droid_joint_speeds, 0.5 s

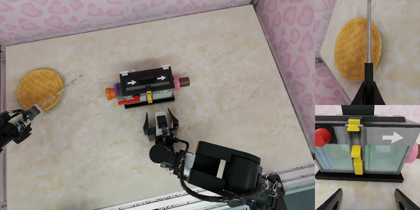R joints 59 127 38 68 58 17, 327 -38 38, 98 -1 -20, -1 -100 1, 78. L joints 26 104 57 -10 30 85, 409 412 68, 64 -23 -73, -74 -44 -51, 11. Camera 156 3 767, 27 -6 -96, -21 -98 0

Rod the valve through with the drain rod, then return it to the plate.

[0.00, 0.00, 0.00, 0.00, 0.00, 0.00, 0.17, -0.06, 0.08, -0.01, 0.28, -0.43, -0.58, 1.00]
